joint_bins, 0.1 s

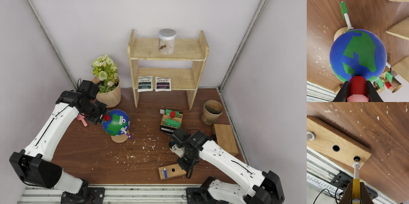R joints 41 65 51 -76 0 -2, 116 -204 105, -3 -2 -100, 67 -74 -1, 9. L joints -13 87 92 -75 11 -76, 312 201 235, 28 -26 -92, 82 -43 37, 28. Camera -125 -42 883, 64 0 -77, 0 -100 0

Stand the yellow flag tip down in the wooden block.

128 134 130 128 128 128 0 128 128 128 128 128 128 37
